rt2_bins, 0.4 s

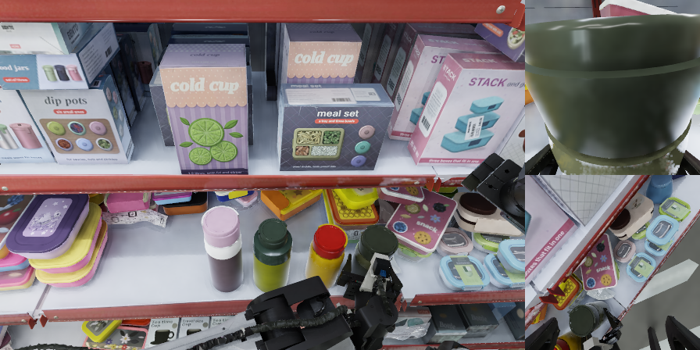R 268 -414 360, 57 -37 -74, -73 -64 -25, 93. L 336 -280 62, 96 -29 -3, -29 -96 -5, 92. Camera -86 3 757, 73 -3 -68, -3 -100 1

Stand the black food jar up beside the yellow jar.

0 128 128 128 128 128 128 0 118 131 152 132 127 124 0
